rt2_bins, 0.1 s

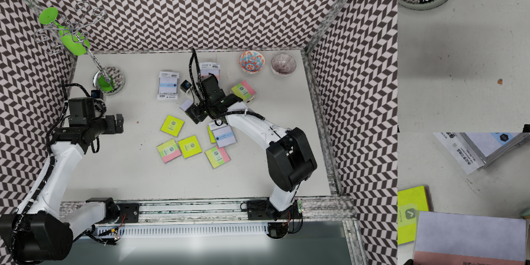R 391 -14 105, 39 45 -81, 76 -65 0, 77. L 327 305 137, 56 0 -83, 0 -100 0, 94. Camera 3 -25 891, 34 0 -94, -2 -100 0

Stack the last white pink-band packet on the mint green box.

0 137 124 133 128 130 102 75 128 128 128 128 128 128 0
